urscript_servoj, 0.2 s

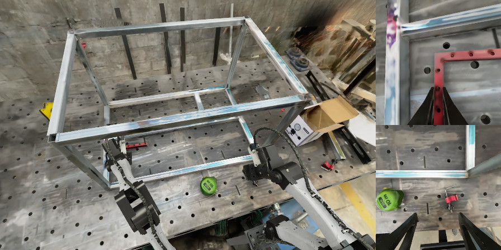R joints 4 63 54 -57 4 8, 252 -205 146, 40 -4 -91, -9 -100 0, 73. L joints 17 131 100 -27 6 27, 540 354 29, 53 4 -85, -16 -98 -14, 17. Camera 58 188 954, 52 -20 -83, -31 -95 3
servoj([0.0648, 1.1074, 0.9379, -0.9863, 0.0671, 0.1395]) # right
rq_move(54) # right
servoj([0.2962, 2.2936, 1.7403, -0.4746, 0.1094, 0.4630]) # left
rq_move(209) # left

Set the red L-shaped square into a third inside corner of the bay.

rq_move(53) # right
servoj([0.1871, 2.1267, 1.5929, -0.4262, 0.1918, 0.4805]) # left
rq_move(255) # left
